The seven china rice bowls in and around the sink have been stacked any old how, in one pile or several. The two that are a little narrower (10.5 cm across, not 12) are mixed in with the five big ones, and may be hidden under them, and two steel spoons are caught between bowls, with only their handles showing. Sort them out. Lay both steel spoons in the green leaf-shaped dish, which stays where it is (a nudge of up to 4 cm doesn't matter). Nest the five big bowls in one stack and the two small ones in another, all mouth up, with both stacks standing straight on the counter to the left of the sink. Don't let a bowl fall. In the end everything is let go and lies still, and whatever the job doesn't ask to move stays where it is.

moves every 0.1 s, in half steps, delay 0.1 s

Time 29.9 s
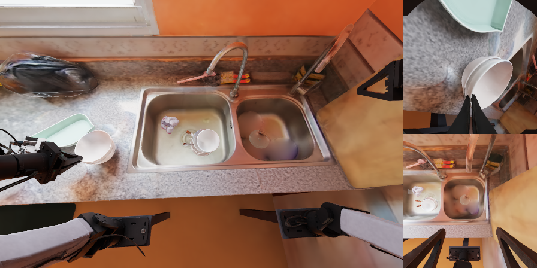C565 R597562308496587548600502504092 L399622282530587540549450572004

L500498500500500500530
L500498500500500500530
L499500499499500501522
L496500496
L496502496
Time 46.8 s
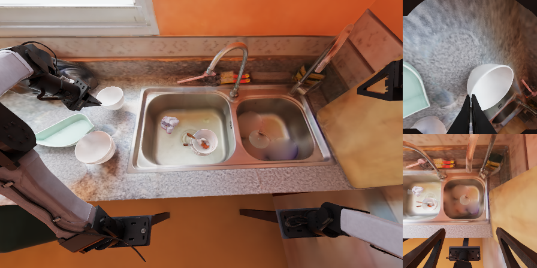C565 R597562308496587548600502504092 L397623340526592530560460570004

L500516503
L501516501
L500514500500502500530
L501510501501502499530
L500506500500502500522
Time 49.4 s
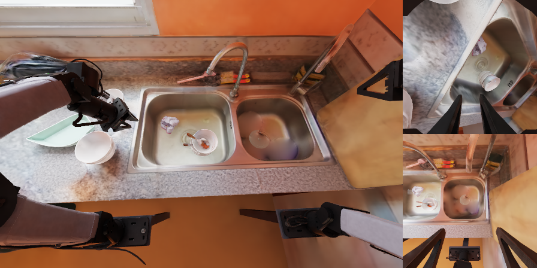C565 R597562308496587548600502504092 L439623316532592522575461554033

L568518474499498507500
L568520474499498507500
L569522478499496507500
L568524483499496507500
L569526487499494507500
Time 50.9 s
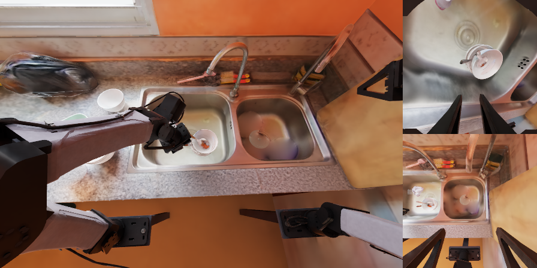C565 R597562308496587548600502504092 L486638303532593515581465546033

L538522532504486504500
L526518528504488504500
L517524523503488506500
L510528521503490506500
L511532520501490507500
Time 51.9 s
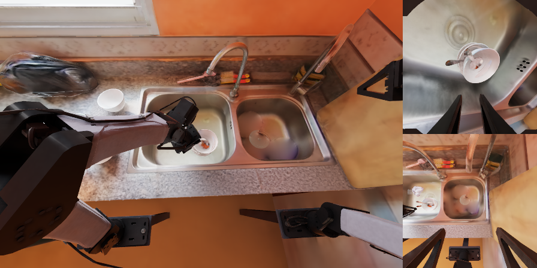C565 R597562308496587548600502504092 L493642306533593517580463548033

L501522516501492507500
L500520514501492507500
L499520513500492508500
L499520513500492508500
L500516511501492507500
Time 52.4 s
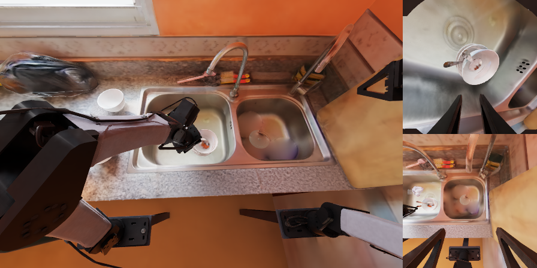C565 R597562308496587548600502504092 L493644306531593517580464549033

L501506510501494504500
L503500508
L503498506
hold
L499502496
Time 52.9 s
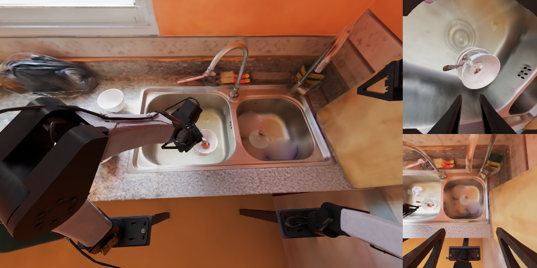C565 R597562308496587548600502504092 L493645308529594519579465551033

L499502496
L499502496
L499502496
L499502496
L499502496
L499502496
L499502496
L496522496499504499500
L493542496500506497500
L490566496501510496500
L489582494503512494500
L499570501503512494500
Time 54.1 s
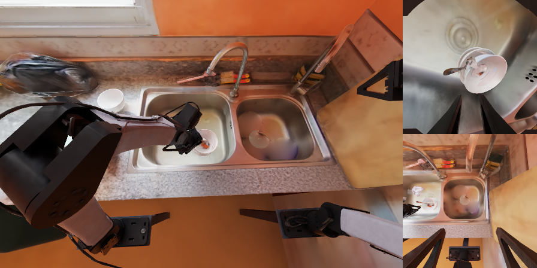C565 R597562308496587548600502504092 L492653306528594517580467549033

L507552513506508491500
L511522517507506490500
L509506514506504491500
L506498508504504493500
L501498504503504494500
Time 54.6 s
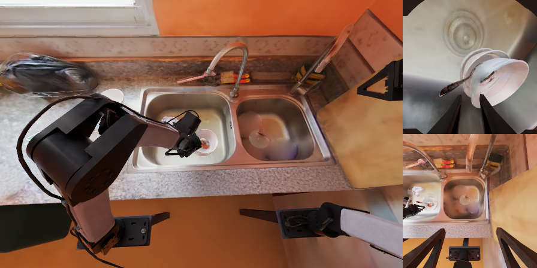C565 R597562308496587548600502504092 L493660307530594518581465548033

L500498503501504496500
L499500501500504494500
hold
hold
L497502494499502499466
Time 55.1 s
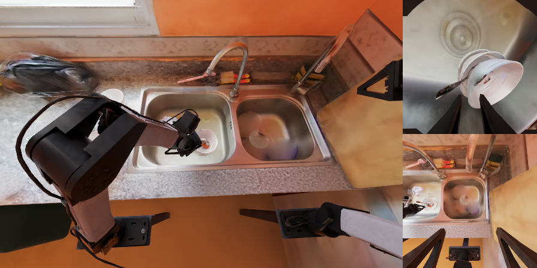C565 R597562308496587548600502504092 L493660309532593519580462546033

L499502493499502501466
L499502496499500501486
L499502496499500501495
L499502496499500501495
L499502496499500501495
L499478493
L500456492
L499420487
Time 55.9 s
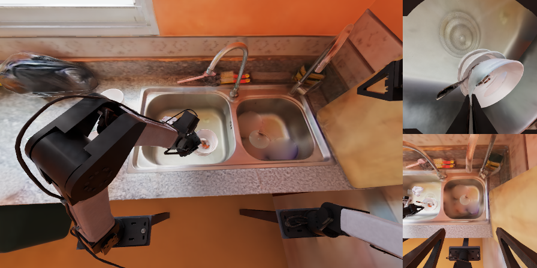C565 R597562308496587548600502504092 L493660308533593518581462546005

L501384487
L490356487
L482342493506498497496
L467336496507500496496
L456336499507500496496
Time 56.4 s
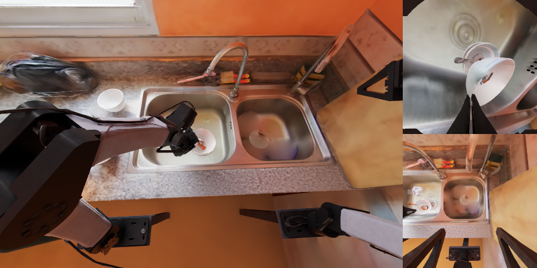C565 R597562308496587548600502504092 L489641302530594515582466547004

L446338500507500496496
L443338495507502496496
L443340486506504494496
L441340480506504494496
L431348476504498493496
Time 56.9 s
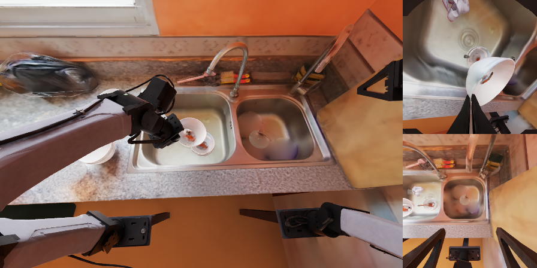C565 R597562308496587548600502504092 L476616302530594517580466549004

L421356469504496493496
L418380466504492493496
L422400465506490491496
L429414464506488491496
L431428468507486490496
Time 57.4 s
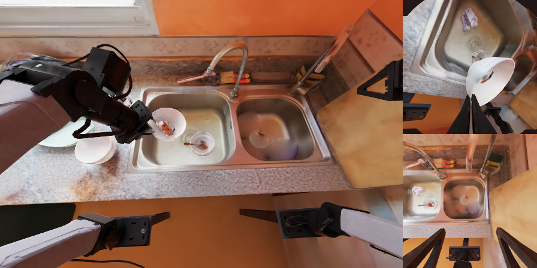C565 R597562308496587548600502504092 L460601298529594518576466556004

L429432472511482489496
L428438473513480487496
L428446473514480489496
L429458469511480489496
L431466468511480489496
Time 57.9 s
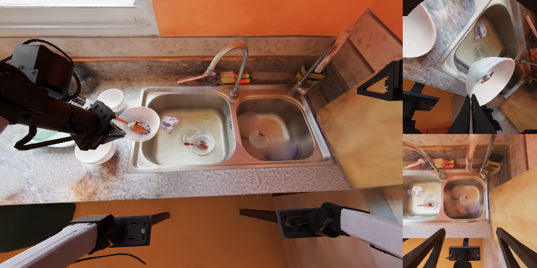C565 R597562308496587548600502504092 L442595293528593524563463568004

L432472466508480489496
L432474466510480490496
L435474469510480490496
L435476469513480490496
L436476471513482490496
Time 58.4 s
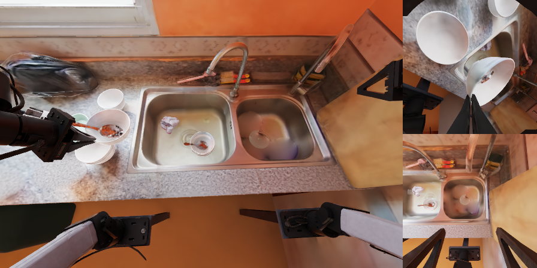C565 R597562308496587548600502504092 L421594286526592531544461581004

L436478473511482489496
L443482478510484490496
L450484485510486490496
L459480493513488493496
L467474499513490496496
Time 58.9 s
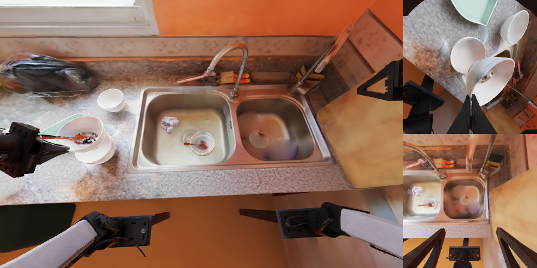C565 R597562308496587548600502504092 L406597280524591535528459587004

L475472503513494496496
L486476509514498497496
L496482510513500499496
L503486511513500499496
L504492513513500499496
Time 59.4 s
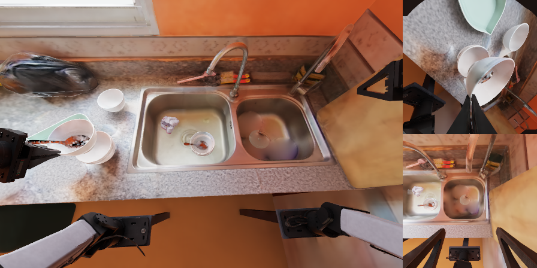C565 R597562308496587548600502504092 L402598278524590536525459588004

L506498511513500499496
L503498511513500499496
L501494513514500500496
L500486514513500501496
L500482514513500501496
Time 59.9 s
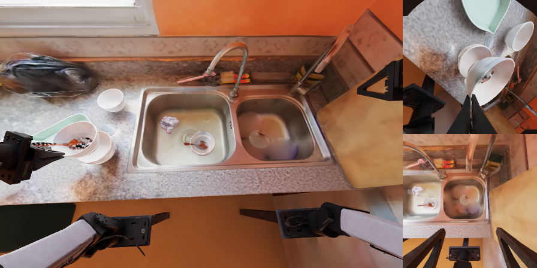C565 R597562308496587548600502504092 L403601278525590535524459588004

L501480513513500501496
L503480511511500500496
L503480511511500500496
L503482511511500500496
L501482510510500501496
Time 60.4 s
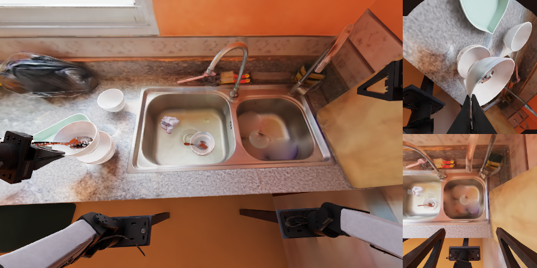C565 R597562308496587548600502504092 L403600279525589537524457587004

L500484506508500503496
L499488504506500503496
L497490503
L497494503
L497496503
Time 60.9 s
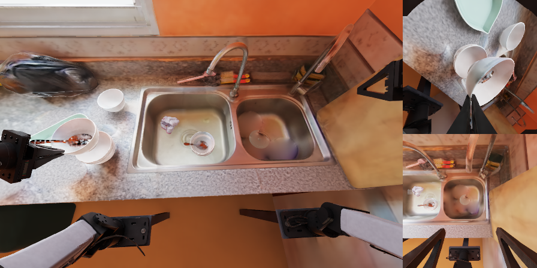C565 R597562308496587548600502504092 L403599279525588540524454586004

L496496501
L496496501
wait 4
L500518500
L500534500501500499496
L500564500504502499496
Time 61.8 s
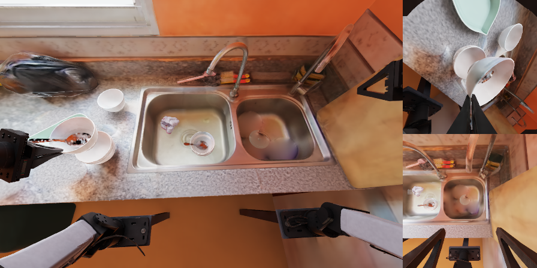C565 R597562308496587548600502504092 L402598280524588541524453585004

L503590497504502496496
L504594499504504496496
L500584503507504499496
L497568506506502500496
L500562503
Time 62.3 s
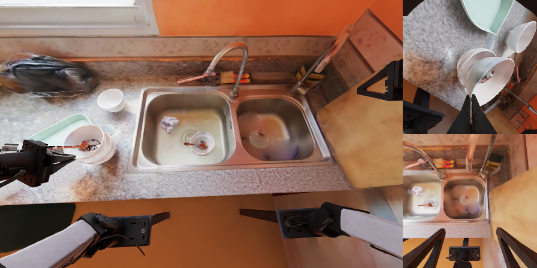C565 R597562308496587548600502504092 L402612279525586544525451583004

L503546500
L506534500
L507526499
L510524496499502493496
L513524493497500492496
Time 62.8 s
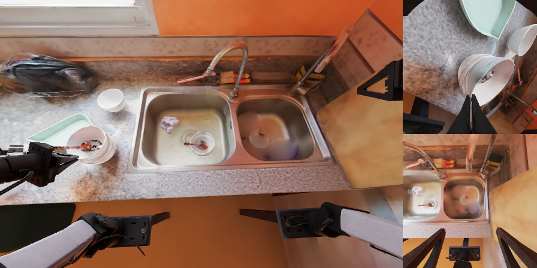C565 R597562308496587548600502504092 L401615280523586545527450582004

L513526493497500492496
L513522493497500492530
L508512497497500494530
L503506497499500499522
L501508493
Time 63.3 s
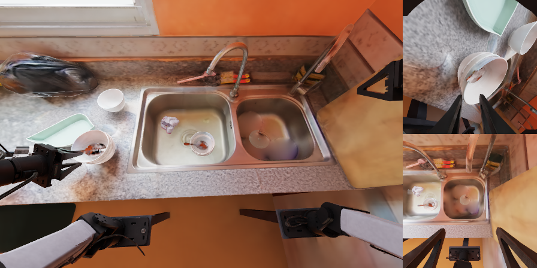C565 R597562308496587548600502504092 L402617280526585546525448582033

L503508492
L503508492494500500500
L497486489
L494464483
L486442483492492506500
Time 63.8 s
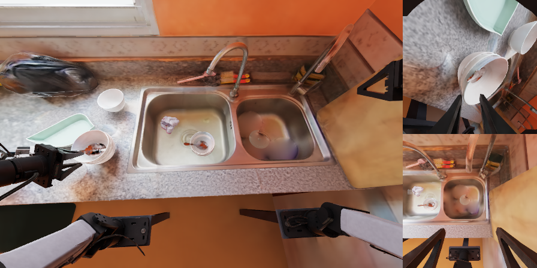C565 R597562308496587548600502504092 L403617280527585546524448582033

L482426487486486511500
L482436493479478518500
L486452494473468521500
L489468497468462521500
L482474499468456524500
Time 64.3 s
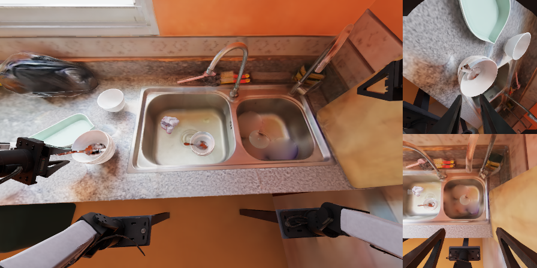C565 R597562308496587548600502504092 L400609280516590540521457588033

L473472502468450527500
L467470502470448530500
L463466503472448534500
L462468502472448534500
L460472500472448534500
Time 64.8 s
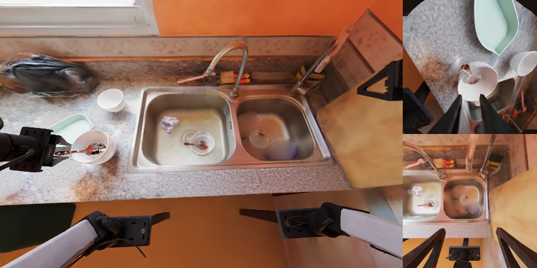C565 R597562308496587548600502504092 L399606283496596526506474596033

L460476497469446534500
L462476496469446534500
L463472495470448535500
L469472489477458528500
L470472487477462528500
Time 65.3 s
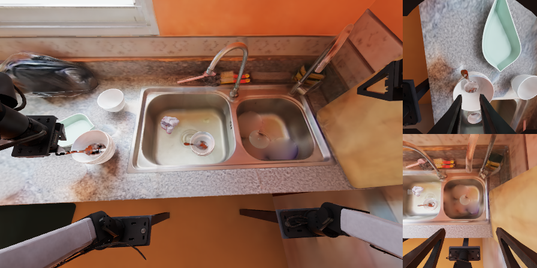C565 R597562308496587548600502504092 L396604286479598508486489598033

L472470486477462528500
L476472490479466527500
L477480489479468527500
L477486486479468527500
L479486487480474526500
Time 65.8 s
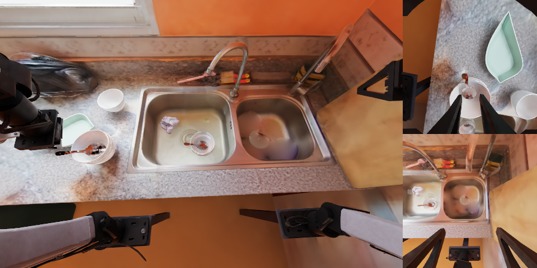C565 R597562308496587548600502504092 L394604287471595494471498596033

L482482487486480523500
L484476485492486520500
L487474484494490517500
L489474486494494514500
L490474487494494514500
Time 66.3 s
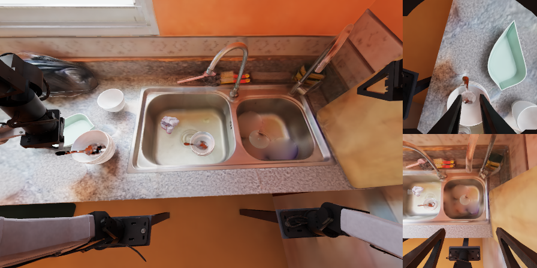C565 R597562308496587548600502504092 L393604287467594488465500594033

L490476490494496511500
L491484492496498510500
L494492492497498506500
L497498494
hold
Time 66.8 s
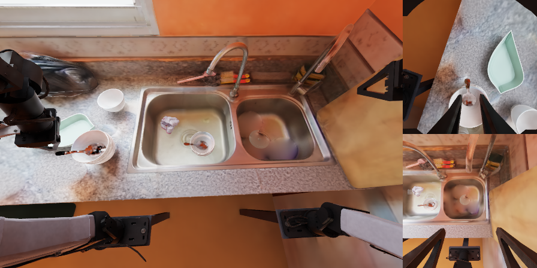C565 R597562308496587548600502504092 L392602286463591485462500593033

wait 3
L499518496
L496536490
L491558483501504499500
L484570485506504500500
L477560494508504503500
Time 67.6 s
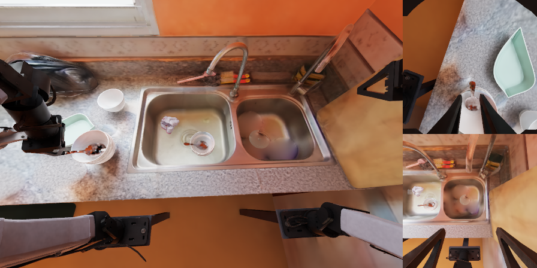C565 R597562308496587548600502504092 L392609282464591481463504593033

L472548506511504503500
L476528516511504503500
L483516514508504503500
L487510510507504501500
L492510506
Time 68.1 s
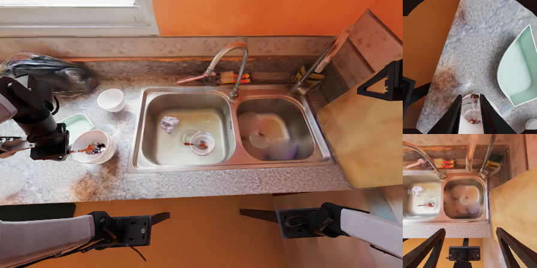C565 R597562308496587548600502504092 L390614282463591484463501593033

L492510503
L493510501
L494508500501504499466
L497504503503502500466
L499500504503502500486
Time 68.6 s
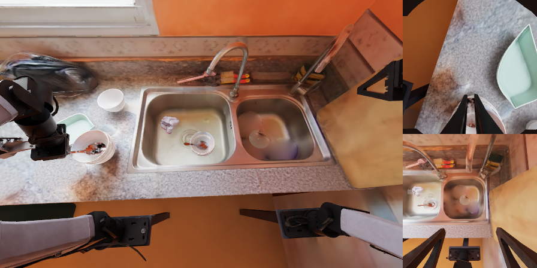C565 R597562308496587548600502504092 L389615282462591485464501593014

L500500503501500499486
L501500501501500499486
L497476497
L491452494
L477428503503492494490
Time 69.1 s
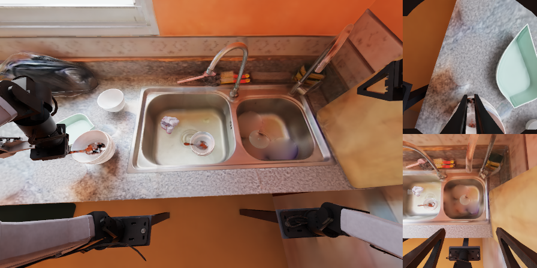C565 R597562308496587548600502504092 L388614282462591486464500593014

L468410513506484491490
L463432528507472482490
L468474533503466472490
L473514535500460463490
L479524538503456460490
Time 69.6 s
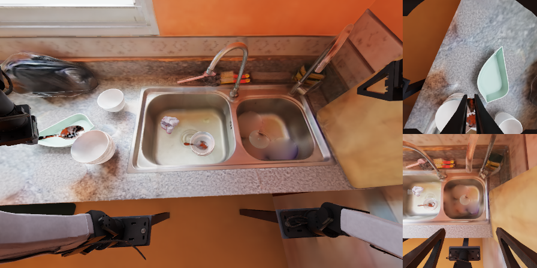C565 R597562308496587548600502504092 L377601289469594489450494587014

L480522540508452463490
L482524541510450465490
L489536537510448465490
L492548537508448463490
L499554530508452463490
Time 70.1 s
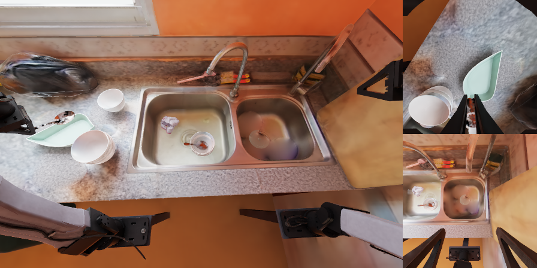C565 R597562308496587548600502504092 L368606298487599492428496570014

L503552525506456466490
L510546518506462469490
L513536516503470475490
L516532513501476479490
L513530513501480482490
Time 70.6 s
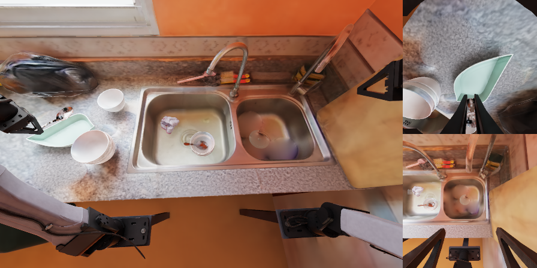C565 R597562308496587548600502504092 L366613301499600496417502555014

L511530511500482483490
L509532511501484484490
L504532513500484486490
L503534514501484487490
L504532513501486487490
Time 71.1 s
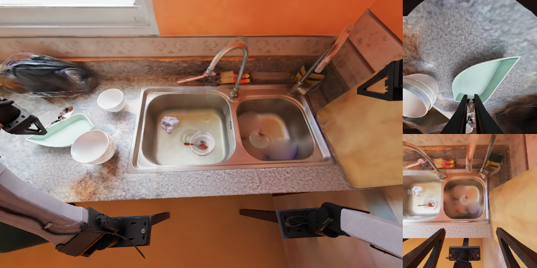C565 R597562308496587548600502504092 L366616301504600496414505550014

L504526513501488490490
L507522510499490490490
L509520508499492490490
L510520507499492490490
L510520507499492490490
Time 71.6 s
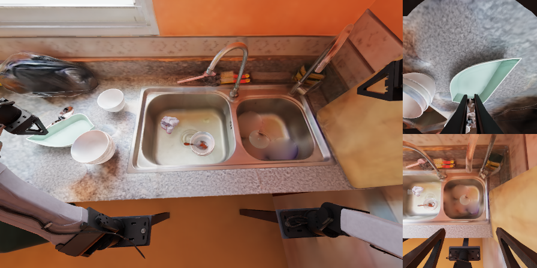C565 R597562308496587548600502504092 L365617302505600498412505548014

L507516507499494490490
L506508506500496494490
L506498503
L506494497
L506494497
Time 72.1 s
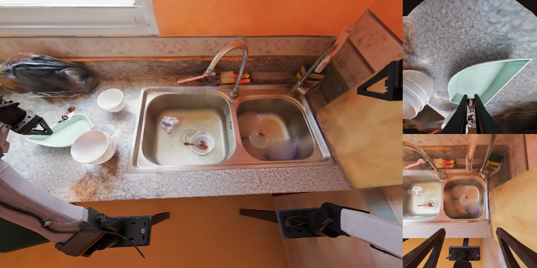C565 R597562308496587548600502504092 L366620303508600498411508545014

L504494496
L504494496
L504496496
L503496497
L503496497
L501496499
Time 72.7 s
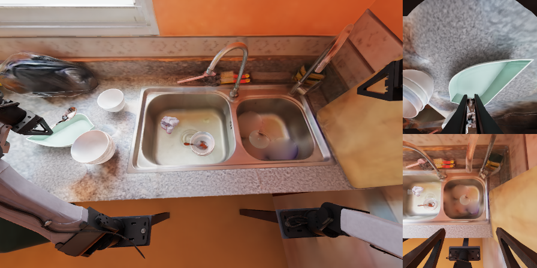C565 R597562308496587548600502504092 L366620303509600498411509545014

L501496499
L501496499
L489504489
L477512480
L477542480
L482570485499504501490
L490574496499506501490
L486572509503506506490
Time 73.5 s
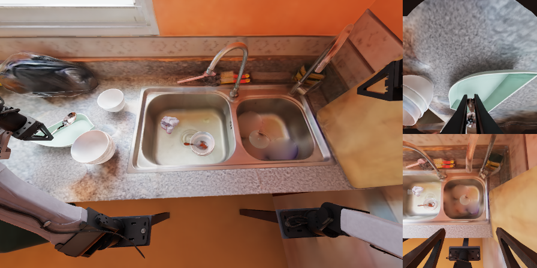C565 R597562308496587548600502504092 L366625299511599496411512543014

L484572513503506506490
L487564510501506504490
L489550509501506504490
L490540507500506503490
L493536504499506501490
